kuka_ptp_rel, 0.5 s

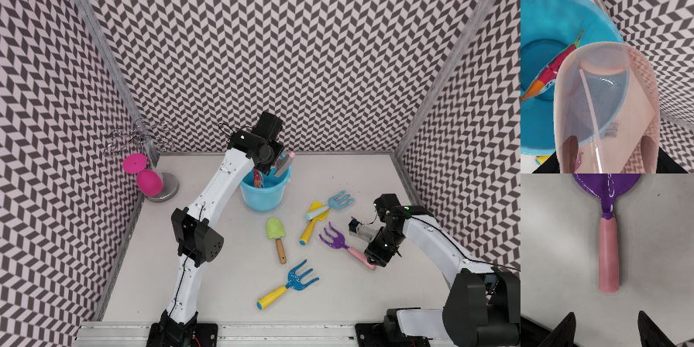R joints 2 78 53 -64 0 -46, 216 -295 79, -1 0 -100, 74 -67 -1, 58. L joints -31 125 141 -68 -7 -82, 475 40 265, 57 -22 -79, 61 -53 59, 58. Camera -106 69 884, 64 1 -77, 0 -100 -1

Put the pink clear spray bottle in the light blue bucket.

R: PTP_REL {A1 -0.11, A2 3.46, A3 -7.96, A4 11.33, A5 -0.05, A6 -0.07}
R: GRIP(57.7)
L: PTP_REL {A1 2.82, A2 4.37, A3 -0.64, A4 2.05, A5 7.88, A6 -4.38}
L: GRIP(19.9)
